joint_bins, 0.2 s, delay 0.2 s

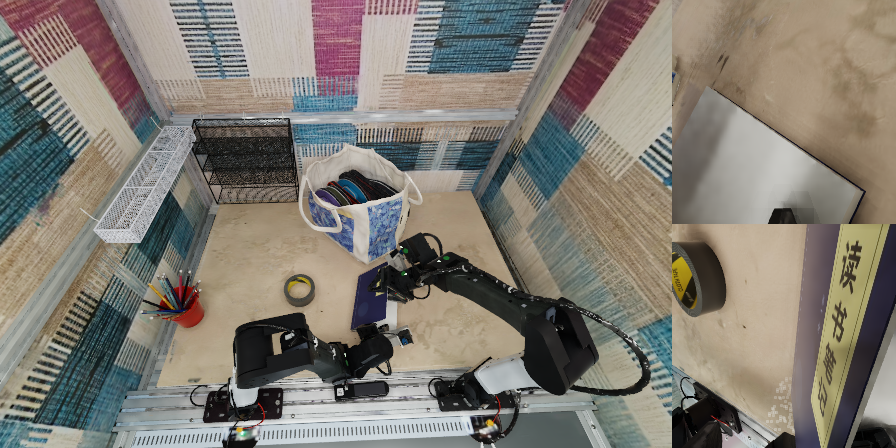R joints 28 83 56 -35 -33 46, 249 -67 114, 9 65 -75, -13 -74 -66, 54. L joints -78 109 39 34 -33 20, 180 -89 23, 68 -55 -48, -72 -39 -58, 0. Camera -133 66 869, 65 -2 -76, -4 -100 0

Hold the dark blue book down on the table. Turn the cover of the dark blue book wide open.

143 151 162 106 145 138 140 128 128 128 128 128 128 0
